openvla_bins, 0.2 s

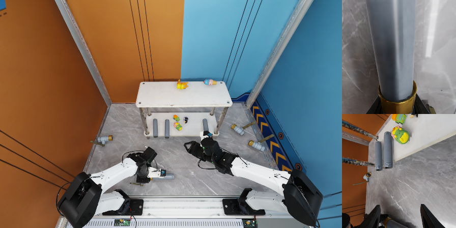R 101 184 820, -56 -10 82, 69 50 53, 58. L -138 358 841, 6 60 80, -4 80 -59, 40. Camera 893, -1 -65 -76

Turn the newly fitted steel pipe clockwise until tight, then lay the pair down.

141 123 134 143 151 117 154 128 127 128 128 128 128 0
